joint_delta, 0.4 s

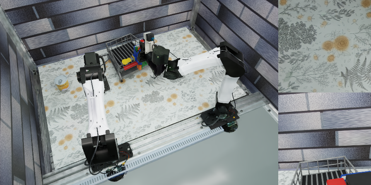R joints 55 97 62 37 51 3, 379 -4 289, 100 6 1, 6 -99 -9, 0. L joints -11 62 73 -76 -4 -10, 225 274 232, 43 0 -90, -1 -100 0, 12. Camera -344 303 955, 55 -22 -81, -38 -92 0

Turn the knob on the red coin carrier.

R502505503495502490500 L500500500500500500499
